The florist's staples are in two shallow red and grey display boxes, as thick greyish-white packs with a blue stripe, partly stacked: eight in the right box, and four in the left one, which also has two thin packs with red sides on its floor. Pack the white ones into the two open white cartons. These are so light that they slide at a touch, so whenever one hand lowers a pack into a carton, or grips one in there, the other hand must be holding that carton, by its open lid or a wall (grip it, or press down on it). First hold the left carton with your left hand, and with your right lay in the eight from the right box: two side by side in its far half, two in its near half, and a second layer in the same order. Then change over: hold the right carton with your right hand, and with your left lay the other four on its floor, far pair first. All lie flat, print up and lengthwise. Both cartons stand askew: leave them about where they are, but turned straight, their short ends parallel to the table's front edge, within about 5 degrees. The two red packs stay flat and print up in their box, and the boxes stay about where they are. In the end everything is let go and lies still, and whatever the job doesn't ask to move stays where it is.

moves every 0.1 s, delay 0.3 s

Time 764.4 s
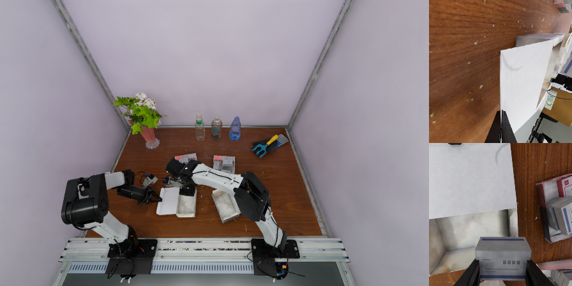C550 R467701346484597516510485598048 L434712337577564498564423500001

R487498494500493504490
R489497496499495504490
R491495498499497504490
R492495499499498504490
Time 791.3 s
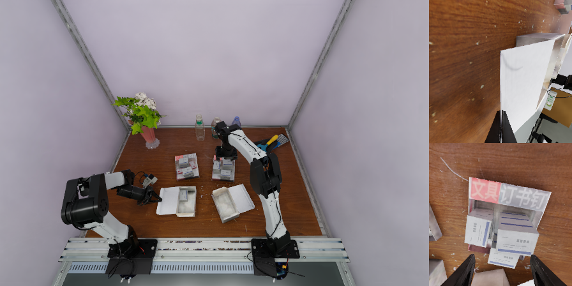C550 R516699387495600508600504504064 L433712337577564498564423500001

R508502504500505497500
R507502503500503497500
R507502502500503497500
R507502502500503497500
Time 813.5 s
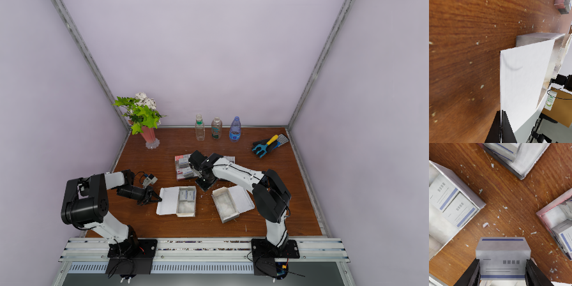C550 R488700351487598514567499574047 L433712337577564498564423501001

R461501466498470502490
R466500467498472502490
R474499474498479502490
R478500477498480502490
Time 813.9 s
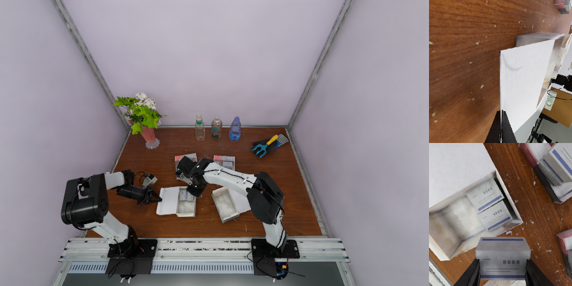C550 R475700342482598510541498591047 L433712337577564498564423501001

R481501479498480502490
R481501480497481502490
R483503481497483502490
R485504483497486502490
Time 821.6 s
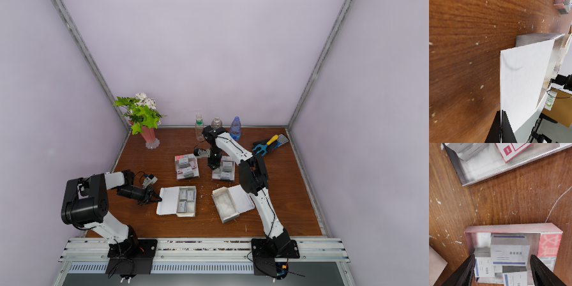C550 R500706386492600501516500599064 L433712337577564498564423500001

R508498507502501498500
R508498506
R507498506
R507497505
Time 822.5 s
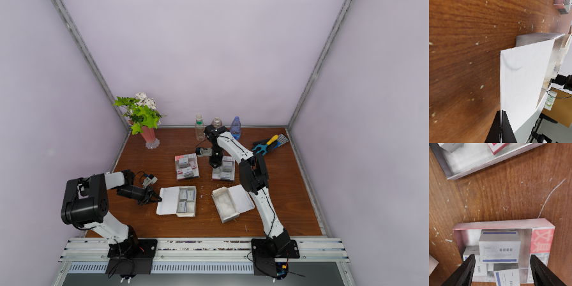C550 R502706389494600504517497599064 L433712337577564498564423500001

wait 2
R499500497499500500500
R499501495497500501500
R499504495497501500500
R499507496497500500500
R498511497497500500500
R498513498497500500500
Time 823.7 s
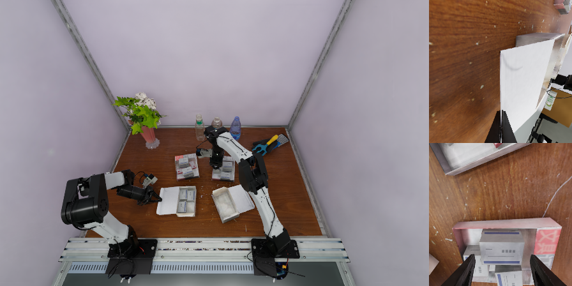C550 R503709388496600501517500599064 L433712337577564498564423500001

R497511498498500501500
R497512498497500501500
R497510498
R497508498
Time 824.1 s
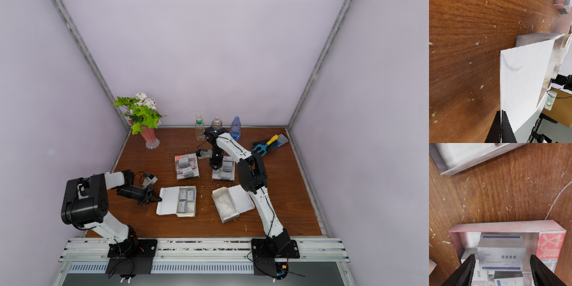C550 R503710388496600500517500599064 L433712337577564498564423500001

R497504499
R497501499
R496501499
R497501499
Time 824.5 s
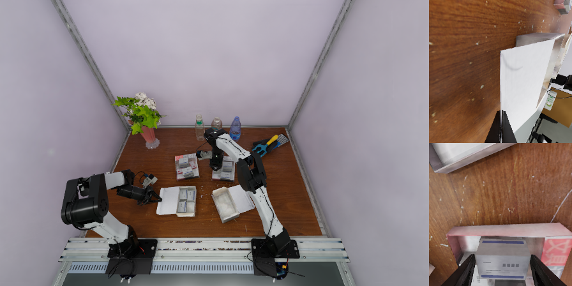C550 R503713387497600499517502599064 L433712337577564498564423500001

R498501500
hold
hold
R500501500500500500480
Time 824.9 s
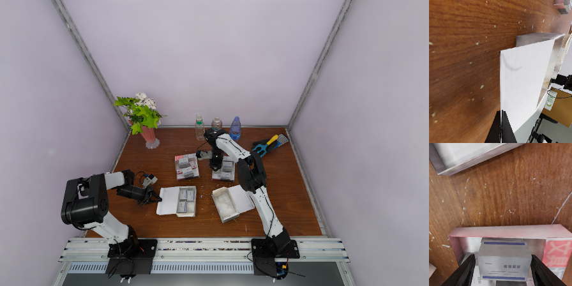C550 R503713387495600498517503599064 L433712337577564498564423500001

R500501500500500499480
R500501500500501499489
hold
hold
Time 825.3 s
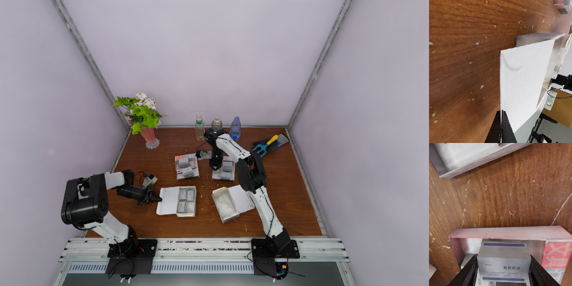C550 R502713387495600498517503599052 L433712337577564498564423500001

hold
R501494500501500500481
R501488500502500500481
R501476500504500501482
R501464499506500503490
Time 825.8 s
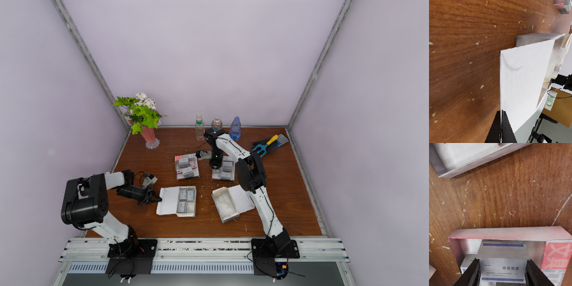C550 R502713387495600498517503599048 L433712337577564498564423500001

R497451492506499504490
R492439485507497505490
R485444474506496505490
R479456464505495505490
R474471457502495504490
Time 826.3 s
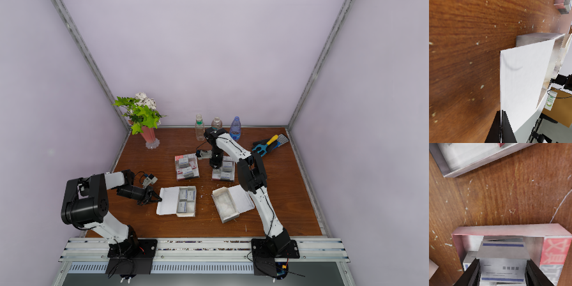C550 R503708387494600499517502599048 L433712337577564498564423500001

R473481456501496504490
R472483460502498505490
R474482462503499505490
R473478462504499506490
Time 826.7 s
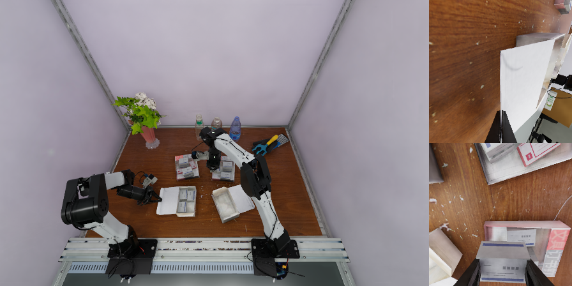C550 R497700377493600500511501599048 L433712337577564498564423500001

R472477462504498507490
R472478462503499507490
R472479461503499507490
R473481461502499506490
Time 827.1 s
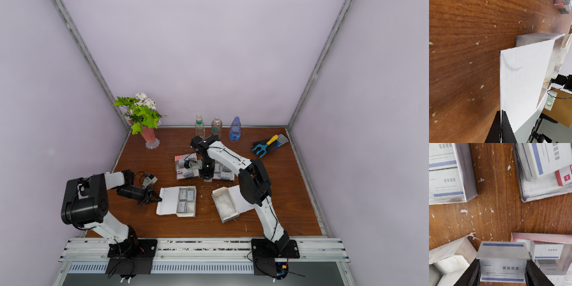C550 R488700362493600498507502600048 L433712337577564498564423500001

R474481460502499506490
R474481460502499506490
R474481460502499506490
R475481460502499507490
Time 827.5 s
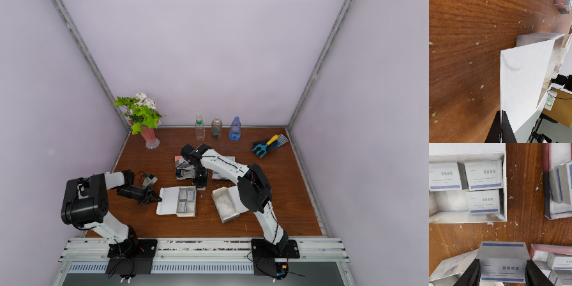C550 R481699351492600498504502600048 L433712337577564498564423500001

R483482472502500506490
R485486476502501506490
R486489479502501506490
R487491479502500506490
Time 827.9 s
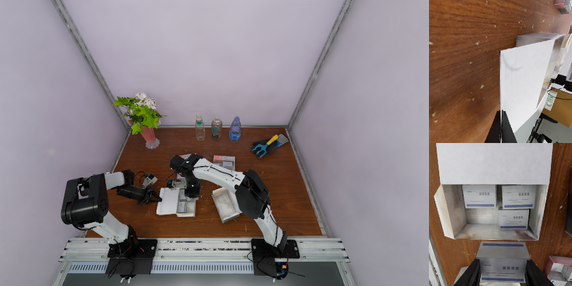C550 R473699339491600497500503600048 L433712337577564498564423500001

R487491479502499506490
R489487485502499507490
R492489492502500506490
R495491497501501505490
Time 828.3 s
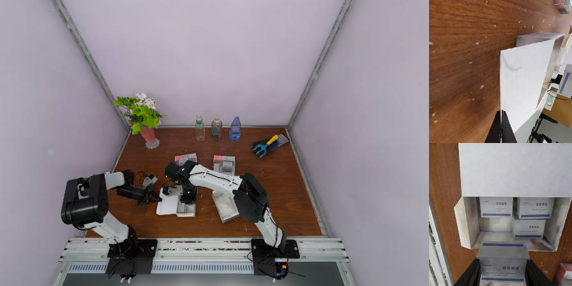C550 R469701332491600496500504600048 L433712337577564498564423500001

R496493498501501504490
R497495498
R497498497500500502490
R498501497
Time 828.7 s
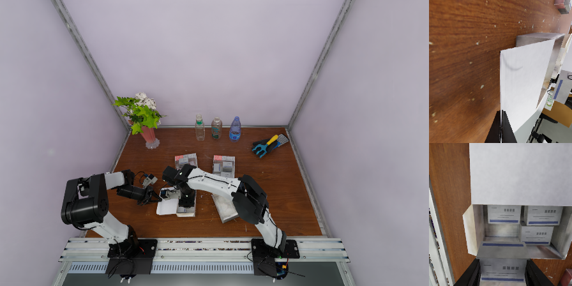C550 R468702330490599497500503600048 L433712337577564498564423500001

R498502497499500501490
R498502497
R498502497
R498500497
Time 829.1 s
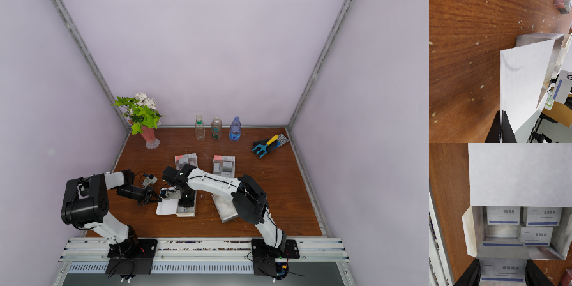C550 R468702330490599497500503600048 L433712337577564498564423500001

R498499497
R498498497
R498498497
R499498498
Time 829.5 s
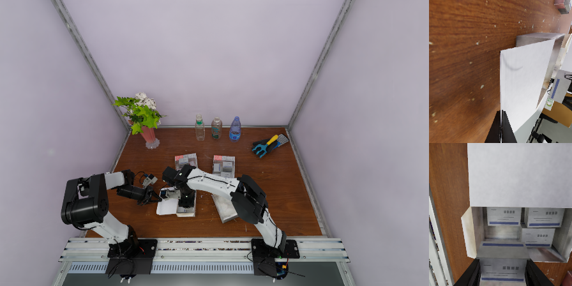C550 R468703330490599496500504600048 L433712337577564498564423500001

R499498498
R500498498
R499497499
R499497499
R499496499
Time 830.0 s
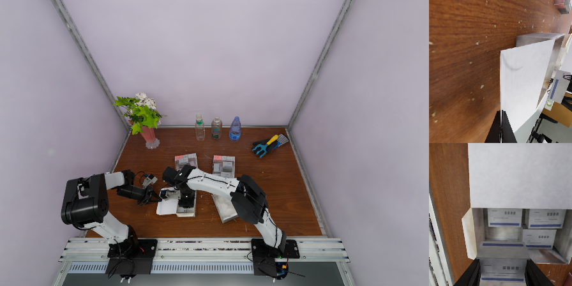C550 R467704330490599496500504600048 L433712337577564498564423500001

R500496500
R500496500
R500496501
R500501501501499500508
R500505501501499499500
R500511501500499498500
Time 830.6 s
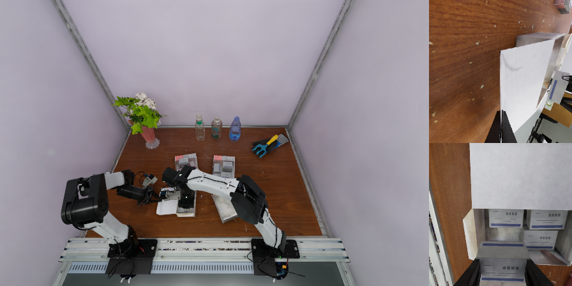C550 R467704330490599496500505600048 L433712337577564498564423500001

R501517501499499496500
R504522502499499494500
R507526501499499492500
R507531502499499491500
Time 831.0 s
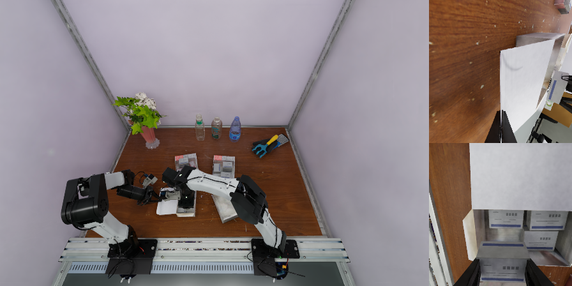C550 R467704330489599496500504600048 L433712337577564498564423500001

R506533502499499491500
R504534502499499492500
R502534503499499493500
R501531503499499494500
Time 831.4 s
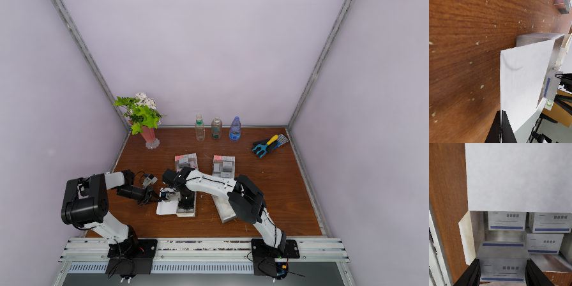C550 R468707329492600494500506600048 L433712337577564498564423500001

R501529503499499495500
R502523502500499495514
R502518502500499496512
R503515502500499496507
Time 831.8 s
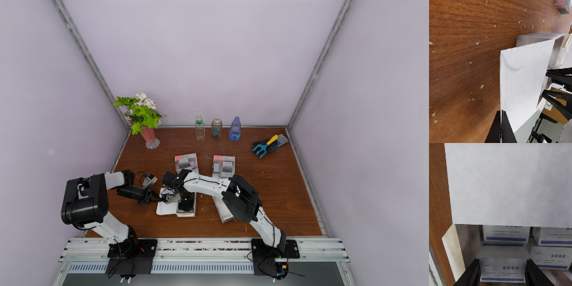C550 R467714330496600493500507600048 L433712337577564498564423500001

R504515502500499496500
R504515501500499496500
R504515501500499496500
R504507502501499497500
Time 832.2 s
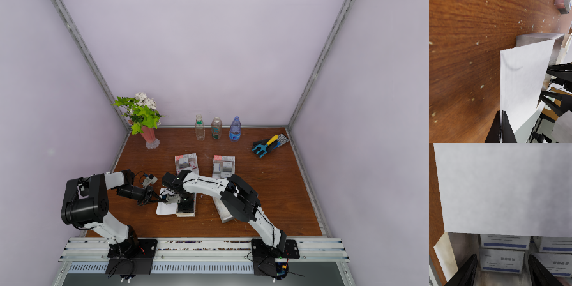C550 R467715330495600493500507600060 L433712337577564498564423500001

R504497502
R504485501502499501500
R503474501503499503500
R502462500504500505500
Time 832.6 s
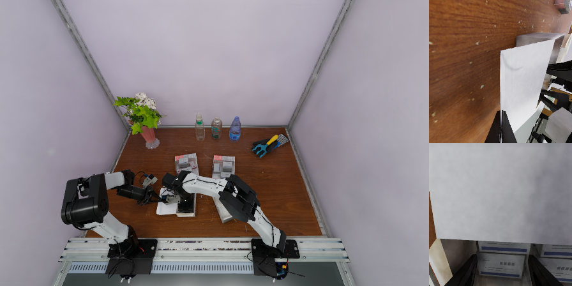C550 R467717330497600493500507600060 L433712337577564498564423500001

R502451500505500507500
R502447501505507507500
R503449502504514506500
R508455508503521504505
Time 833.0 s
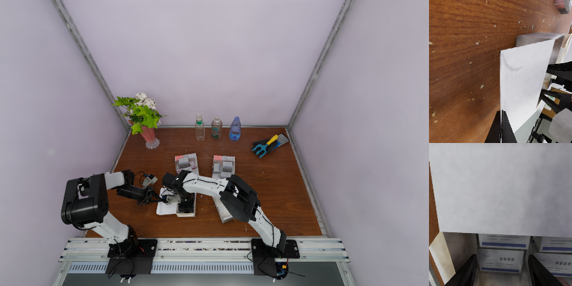C550 R467713330495600495499505600060 L433712337577564498564423500001

R512458514503526504505
R517465521503529504500
R519470526504530505500
R525478533504530505500
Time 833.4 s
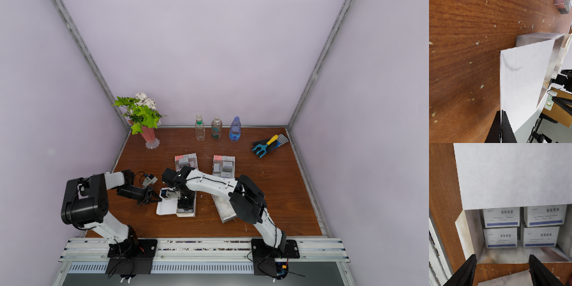C550 R468704330493600498510503599063 L433712337577564498564423500001

R531486536504529504500
R524489529503523504500
R522488531504522505500
R521486533505522505500
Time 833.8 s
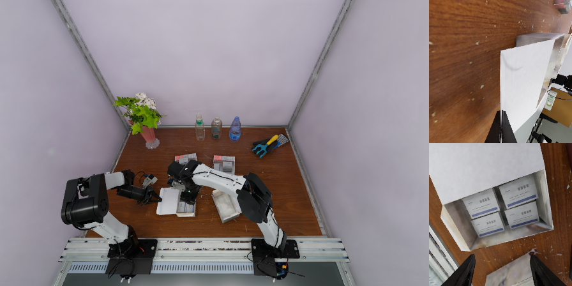C550 R475700337492600501536502593064 L433712337577564498564423500001

R518485528505519505500
R522485533505521505500
R525487534506522505500
R521487529505519504500
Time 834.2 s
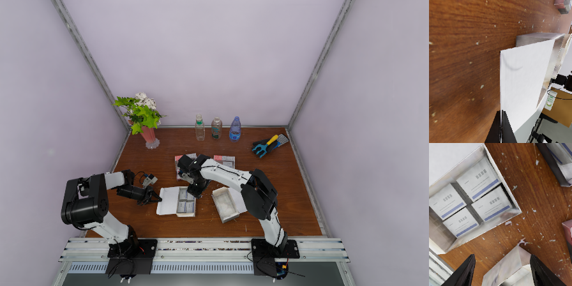C550 R483701345493600503555502584064 L433712337577564498564423500001

R523487532506520504500
R523486534506521505500
R520486528506518504500
R524486532506520504500
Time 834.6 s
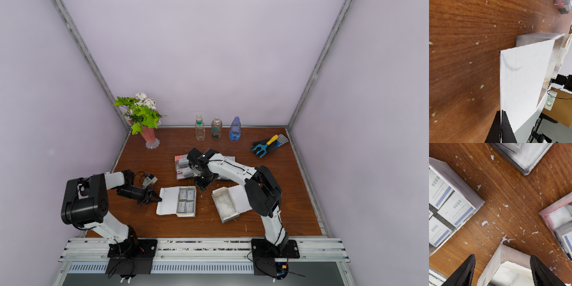C550 R491702353493600505570501571064 L433712337577564498564423500001

R526486533506522504500
R521487528506518504500
R525488532506520503500
R526489534506522503500
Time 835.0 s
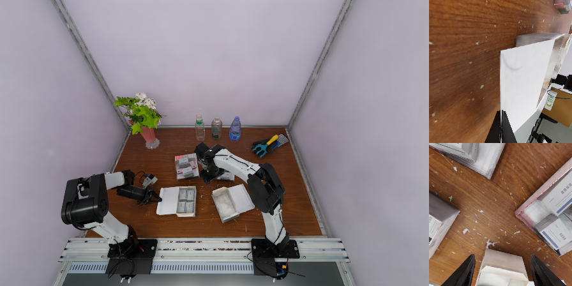C550 R498702362493599509583501556064 L433712337577564498564423500001

R521489529505519503500
R525490534505521502500
R524491536505521502500
R520492533505518502500
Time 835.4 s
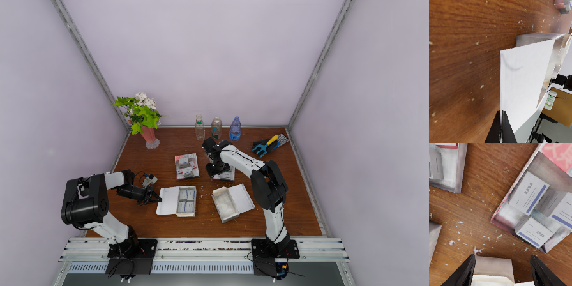C550 R506702370494599512592501539064 L433712337577564498564423500001

R521496530505520501500
R518497526504519501500
R514496525505518501500
R512497524505516501500
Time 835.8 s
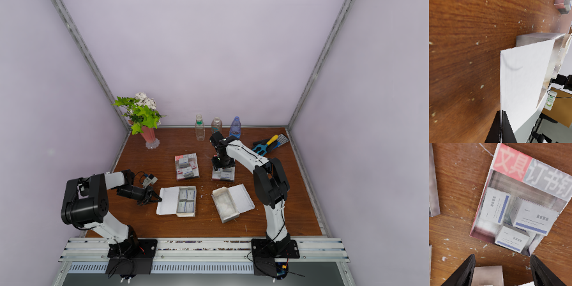C550 R513702377496599514598501522064 L433712337577564498564423500001

R511499521505513501500
R509499519505511501500
R508499518505509501500
R508499517504509501500
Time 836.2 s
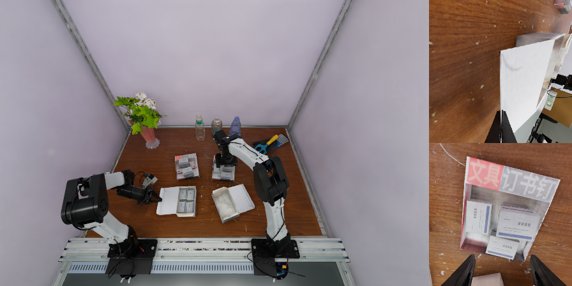C550 R516704381498599515600501508064 L433712337577564498564423500001

R509500516504508501500
R509501516504508500500
R508499515504507500500
R506498512504505500500
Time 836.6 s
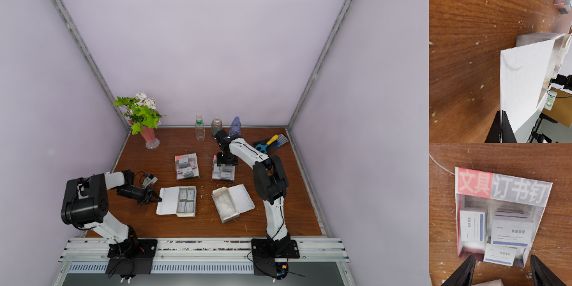C550 R518705383498599516600502503064 L433712337577564498564423500001

R505496511504504500500
R505495510504504500500
R505495509503504500500
R505495509503503500500
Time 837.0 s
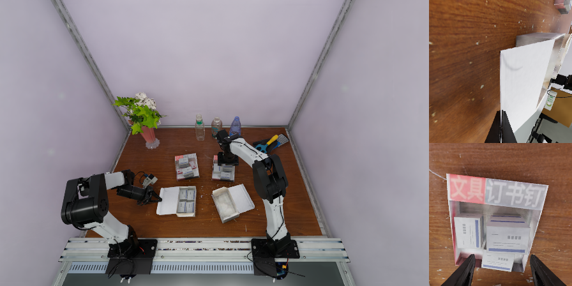C550 R518706385498599517600502499064 L433712337577564498564423500001

R505495508503503500500
R502495506503502500500
R500496505
R499496503
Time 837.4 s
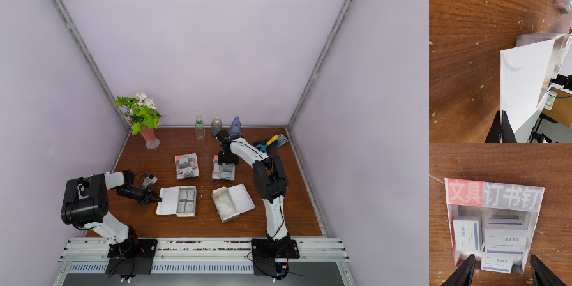C550 R520706386499598518600502497064 L433712337577564498564423500001

R498496502
R499498500
hold
hold
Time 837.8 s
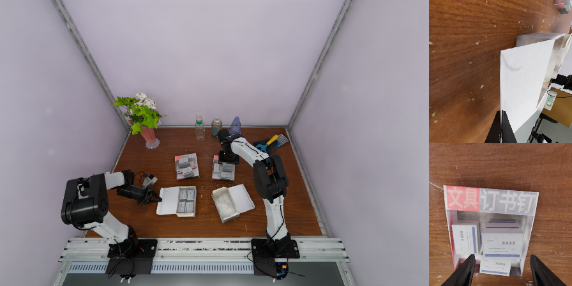C550 R520706387499598519600502496064 L433712337577564498564423500001

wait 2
R500504499499499499500
R500509500
R500509500
R500513500498499498500
R501516499497499498500
R501519498496499498500
R501519498496499498500
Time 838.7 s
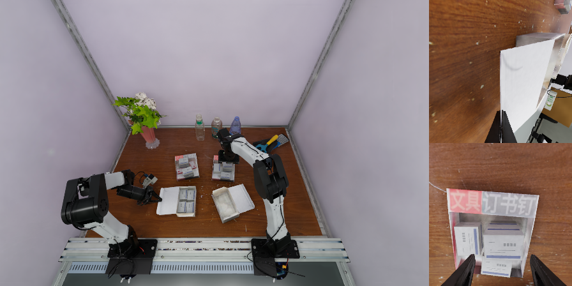C550 R520705388499598521600502496064 L433712337577564498564423500001

R500519498496499498500
R501516498496499498500
R501515498496499498500
R500513498497499499500
